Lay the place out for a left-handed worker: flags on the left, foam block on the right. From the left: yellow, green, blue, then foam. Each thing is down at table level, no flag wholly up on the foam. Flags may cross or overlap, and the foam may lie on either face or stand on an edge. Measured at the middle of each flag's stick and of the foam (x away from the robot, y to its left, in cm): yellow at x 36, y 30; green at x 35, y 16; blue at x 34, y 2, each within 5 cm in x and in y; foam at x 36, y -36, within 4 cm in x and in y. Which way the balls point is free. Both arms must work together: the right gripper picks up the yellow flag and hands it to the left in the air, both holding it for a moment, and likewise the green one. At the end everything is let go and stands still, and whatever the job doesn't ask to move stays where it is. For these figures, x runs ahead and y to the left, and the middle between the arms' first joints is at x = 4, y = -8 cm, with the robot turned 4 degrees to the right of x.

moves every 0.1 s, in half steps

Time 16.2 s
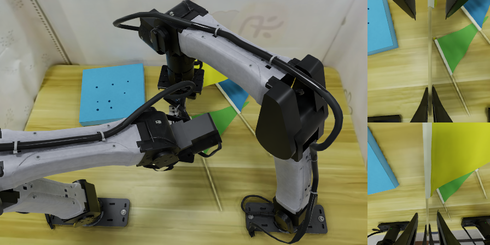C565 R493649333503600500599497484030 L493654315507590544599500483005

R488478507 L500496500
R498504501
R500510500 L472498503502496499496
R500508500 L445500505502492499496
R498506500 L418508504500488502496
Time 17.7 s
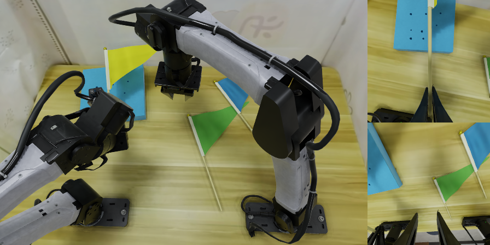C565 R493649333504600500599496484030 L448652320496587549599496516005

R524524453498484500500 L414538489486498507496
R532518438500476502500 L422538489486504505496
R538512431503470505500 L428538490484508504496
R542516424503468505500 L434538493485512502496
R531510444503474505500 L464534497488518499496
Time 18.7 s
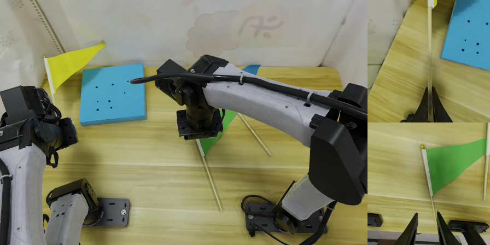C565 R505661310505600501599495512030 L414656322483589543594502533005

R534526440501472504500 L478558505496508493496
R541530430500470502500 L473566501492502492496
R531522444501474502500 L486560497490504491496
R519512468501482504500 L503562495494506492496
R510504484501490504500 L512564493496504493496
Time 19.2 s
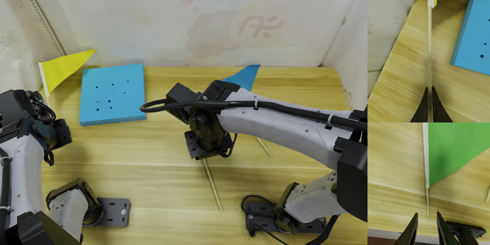C565 R510665300505600501597495524030 L408663324482589541593502535005

R508502492501492504500 L515564489494504490496
R508502492500494502500 L516560487494502490496
R506502491500494502500 L515554489494502490496
R506502491 L518544488496502491496
R506502493 L518542488496502491496
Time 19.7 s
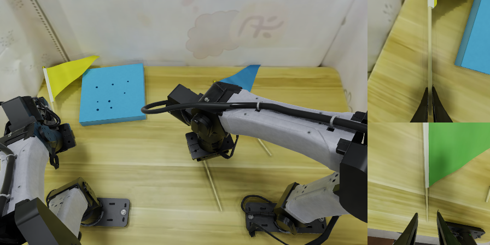C565 R511666300504600502596495526030 L408669324482590541593502535005

R503500495 L515542489496502491496
L515542489496502491496
L518544488496502491496
L518540488496502491496
L518534486496502491496
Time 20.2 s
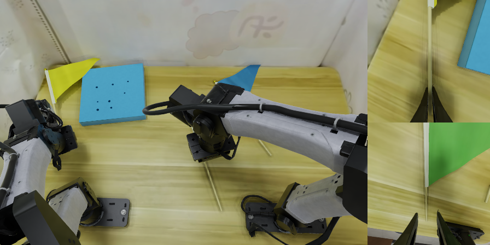C565 R511666299504600502596496527030 L408672324482590541593502535005

L518528488496502491496
L516526487496502491496
L515524489496502493496
L515524489496502493496
L515520491498502493496
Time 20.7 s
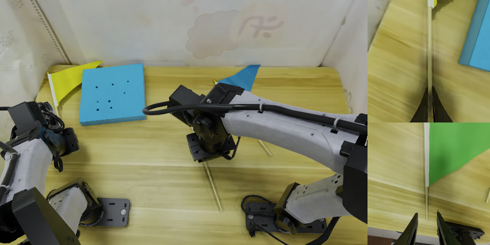C565 R511666299504600501596496527030 L409675323484591539594501535005

L511512497
L506506500
hold
hold
hold
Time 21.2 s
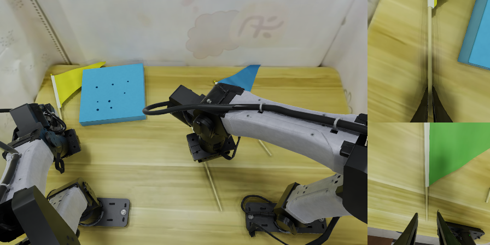C565 R511666299504600501596496527030 L410676322486591539594499534005

hold
hold
L500500500500500500524
L500500500500500500524
L500500500500500500516
hold
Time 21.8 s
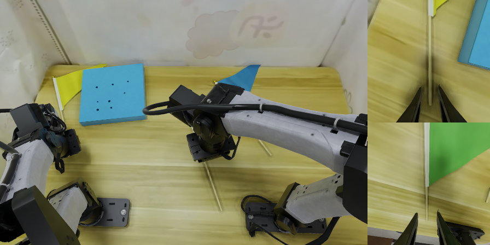C565 R511666299504600501596496527030 L410676322486591540594499535028

hold
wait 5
R500520502 L499476498
R500540502 L499454498
R502562499 L496426507497514503500
R507574498 L492406525498528508500
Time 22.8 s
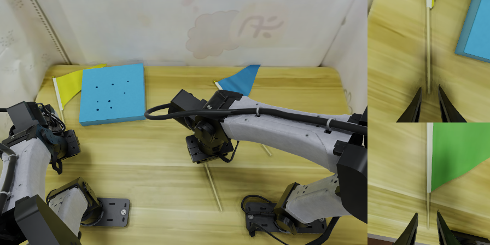C565 R510671300500600504596499527030 L412672320489593534594499533028

R510572494495502495500 L499414543496540509505
R512560493494502492500 L513436553492546508505
R510546494495500495500 L530456561488550507510
R507542496495500495500 L535468565487550509507
R507530496495500495500 L536470569489548510510
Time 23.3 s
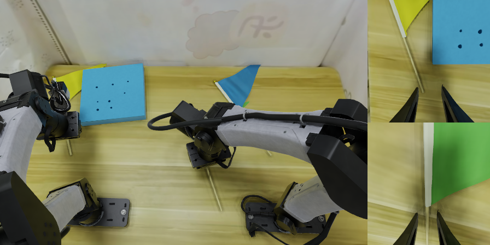C565 R510681300501600503596498527030 L420665330499596528600500504041

R507520496495502495500 L536472571487546511507
R505514497 L536474571487546511511
R504512499 L535474573487546511507
R506512500 L536474571489546512510
R504512499 L537474573489548512507
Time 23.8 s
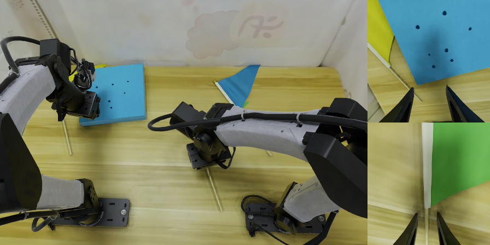C565 R510682299501600503596498527030 L431664343503599516597501475057

R505512497497500495469 L539474574489548510510
R505512497497500495469 L539476576489548510507
R501512496497500497491 L540478576489550510511
R501512494 L541478574487550509507
R503512497 L541478574488550507510
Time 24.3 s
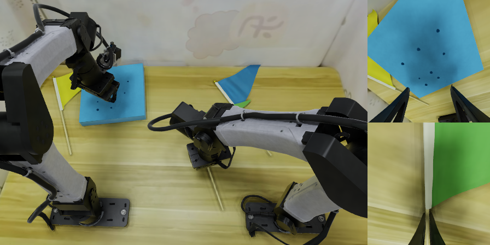C565 R511682300502600504596497527005 L443663356504600503585498448074

R503512497 L540480576490552508507
R500490494 L525482554497538505500
R498470493 L512486532501524504500
R493440496496504499496 L499486512501514504500
R487416503500508502496 L499486512503510505500
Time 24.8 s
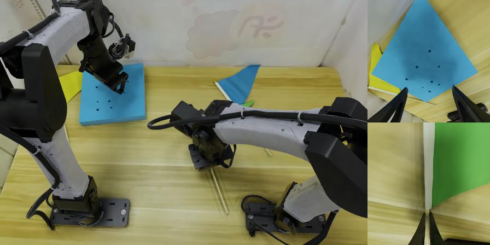C565 R513679297508600499596493527005 L448662362504600498576496435079

R476422513506510510496 L498488510501508504500
R497426526511514513496 L498490510501508504500
R530430528508516508496 L500492508501506504500
R538436530509516506496 L499496504
R546444539510516509496
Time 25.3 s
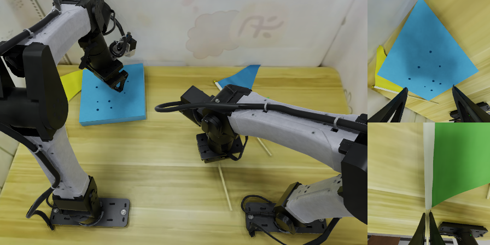C565 R517669299506600498598494518005 L448661363502600499574498433079

R552452540510512509496
R559458538509510506496
R539468524507502504496
R535474517506500501496
R533476515504500501496
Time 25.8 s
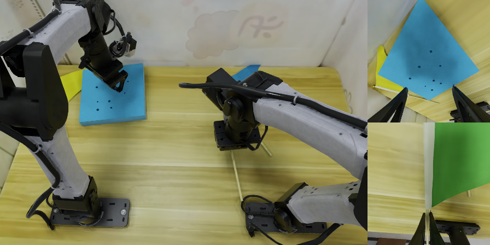C565 R527665305504600499600496509005 L448661363501600499574498432079

R537476518
R531476516506500501496
R526478513506500501496
R522478512506500501496
R522478512506500501496
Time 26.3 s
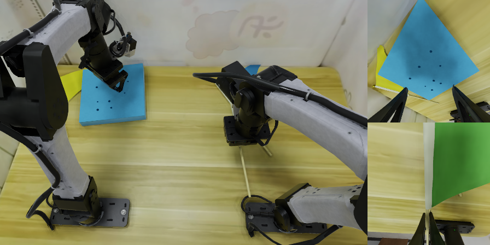C565 R532664307504600499600496506005 L448661363501600499574498432079

R520478511506500501496
R520476511506500501496
R516478510506500501496
R510478509508500502496
R506478508508498502496
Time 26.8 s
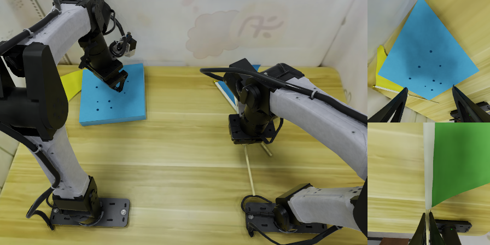C565 R535663307504600498600496505005 L448661363501600499574498432079

R504480507508498502496
R504480507506500501496
R504482507506500501496
R502484507506500501496
R500486508506500501496
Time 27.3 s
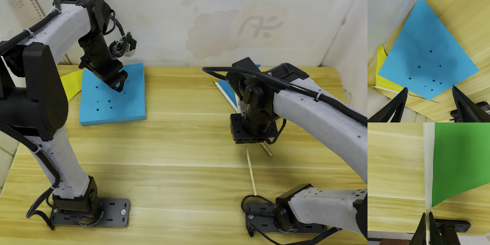C565 R535662307503600500600497505005 L448661363501600499574498432079

R500490508
R500494506
hold
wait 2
L500516498
L501532496
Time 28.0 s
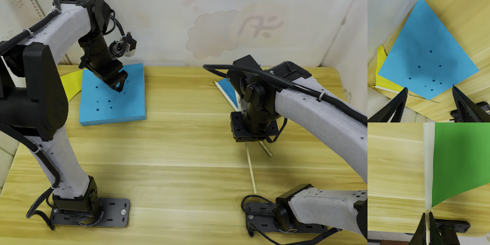C565 R535661308503600501600497505005 L448661363501600499574498432079

L501548490
L501558480
L500556477
L501540480
L500534484
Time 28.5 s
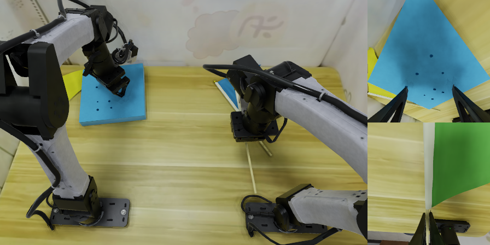C565 R535661308503600501600497505005 L448668363501600499574499432079

L502534486
L502536486
L500536484
L502534484
L502534484
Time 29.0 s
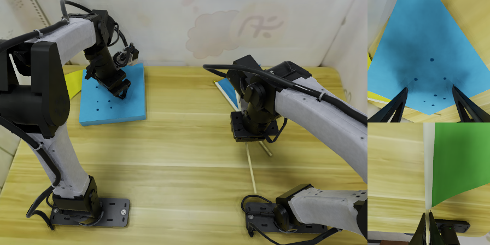C565 R535661308503600501600497505005 L448671363501600500574499432079

L502532484
L500526484
L502520484
L502518484
L502518484
L502518484
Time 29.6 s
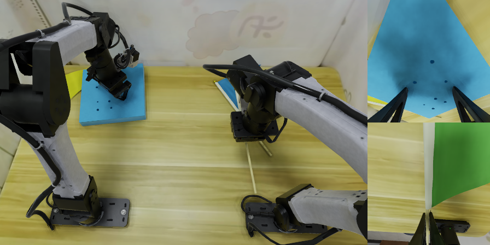C565 R535661308503600501600497505005 L448673363501600500574499432079

L502516484
L500516484
L500516484
L502516484
L502516484
L502516484
L500516484
L500516484
L502516484
L502516484
L513512483
L523508483
L552508476
L578506468
L572508469495500495500
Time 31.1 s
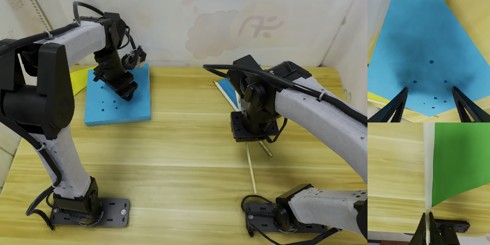C565 R535661308503600501600497505005 L452672363498600501573502432079

L573510463493496494500
L575510457493494494500
L574510459493496494500
L579510456494496492500
L582510455493496494500
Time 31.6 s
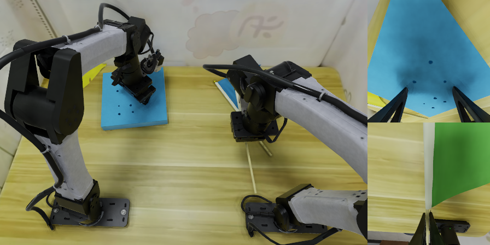C565 R535661308503600501600497505005 L467672359498600502573503431079

L575510457493496494500
L581510457493496494500
L581510457493494494500
L571510462493494494500
L577510464493494494500
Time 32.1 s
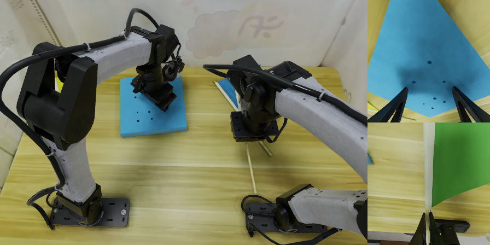C565 R535661308503600501600497505005 L481672353498600502572503431079

L583510465493494494500
L578510470493496496500
L581510467491496496500
L583510467493494496500
L576510470493494496500
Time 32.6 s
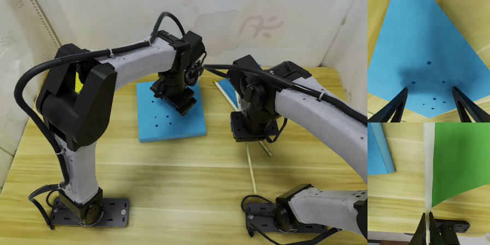C565 R535661308503600501600497505005 L496672348499600503572502431079

L546480473495490495500
L518452478500486494500
L507450487502488492500
L490440481514482487492
L473432468523476481492
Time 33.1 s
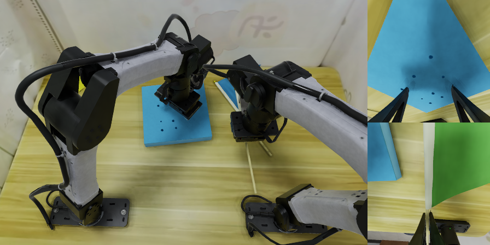C565 R535661308503600501600497505005 L497669343499600501577502436074

L467438461523476483500
L461444457522474485491
L454458453521472489491
L449462450521472489495
L462454447526468488490
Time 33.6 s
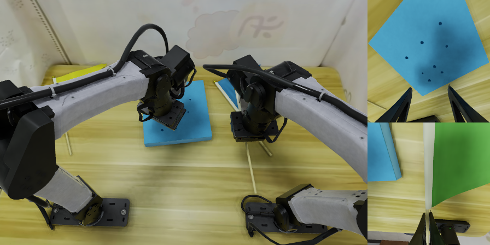C565 R535661308503600501600497505005 L487660333506599514586502449060

L472450439528466487491
L481460454525470490500
R486498515 L497460456525466490491
R474496530500504500496 L513464450523464489491
R469496533 L516464446521464489495
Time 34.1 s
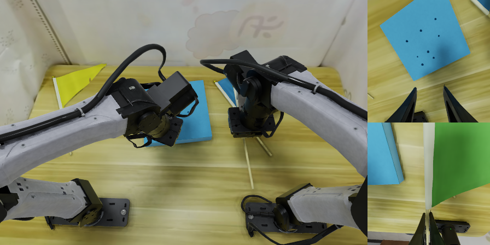C565 R533660312503600501600497504005 L488652320510595530592502461045

R459496541500508500496 L519462451523460489490
R446494550502510500496 L524462453525458490490
R438494557502512500496 L536456456526458486500
R434494556500514500496 L529458483522464485500
R433492553500514500496 L517466506518472486500
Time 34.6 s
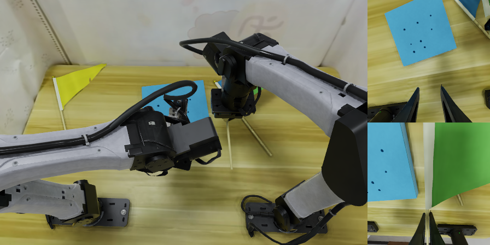C565 R524659323503600501600497500005 L493648309508592540597503475036

R432494549500516500496 L504474516513482491500
R425492537500516500496 L503476513508490492500
R418492529500514500496 L504478509508494494500
R420492521500514500496 L504478507505496495500
R443498512500512500496 L502480507505498495500
